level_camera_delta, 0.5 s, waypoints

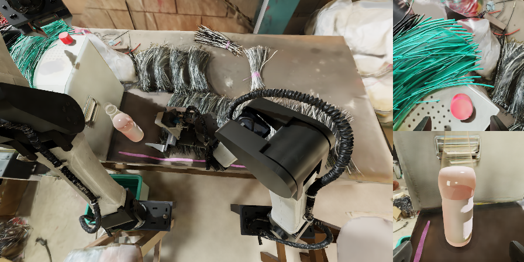R -147 467 193, -98 5 20, 20 1 98, 94. L -350 256 380, -28 88 39, 82 0 58, 56. Camera 552, -2 93 38, 100 3 0

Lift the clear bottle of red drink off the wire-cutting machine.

R452490504499499500500 L502520500500500499499
